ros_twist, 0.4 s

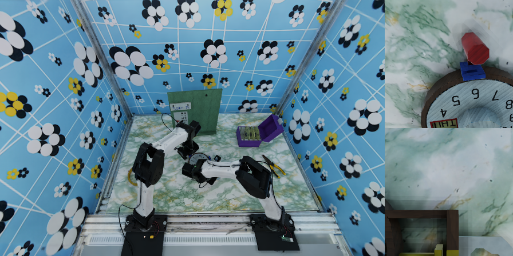R 248 -34 25, 45 -39 -80, -65 -76 0, 15. L 333 98 84, 2 -4 -100, 67 -75 4, 62. Camera -129 66 893, 64 1 -77, 0 -100 -2

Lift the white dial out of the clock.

right_twist: {linear: {x: 0.000, y: 0.000, z: 0.000}, angular: {x: 0.00, y: 0.00, z: 0.00}}
right_gripper: {position: 0.000}
left_twist: {linear: {x: -0.003, y: -0.079, z: -0.007}, angular: {x: 0.00, y: 0.01, z: 0.11}}
left_gripper: {position: 0.067}
